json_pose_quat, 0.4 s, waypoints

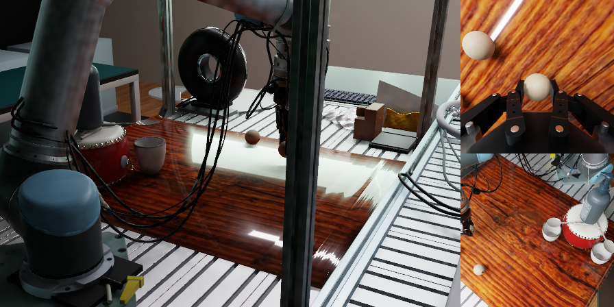R 619 -112 43, -1 0 -100, -75 -67 0, 41. Camera -516 -587 507, 81 45 -37, 49 -87 0
{"arm": {"position": [0.619, -0.112, 0.043], "rotation": [0.000, -0.913, 0.409, 0.005], "gripper": 0.041}}

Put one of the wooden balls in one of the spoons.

{"arm": {"position": [0.567, 0.005, 0.104], "rotation": [0.000, -0.911, 0.412, 0.003], "gripper": 0.001}}
